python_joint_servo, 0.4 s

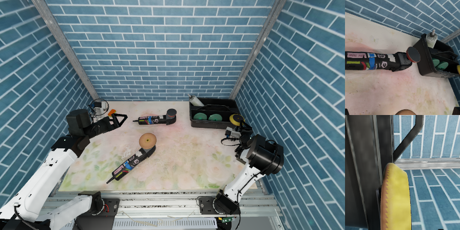R joints -37 117 39 80 -35 -90, 425 -513 131, 100 -5 2, -2 2 100, 52. L joints -2 64 55 -17 31 -30, 348 203 280, 75 -55 -38, -21 -74 64, 92. Camera -55 -56 798, 64 -2 -77, -1 -100 1
right.servo_j([-0.654, 2.046, 0.686, 1.391, -0.608, -1.568])
right.gripper.move(0.052)
left.servo_j([-0.037, 1.112, 0.960, -0.298, 0.539, -0.525])
left.gripper.move(0.092)

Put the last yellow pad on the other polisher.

right.servo_j([-0.644, 2.059, 0.693, 1.370, -0.584, -1.569])
left.gripper.move(0.093)
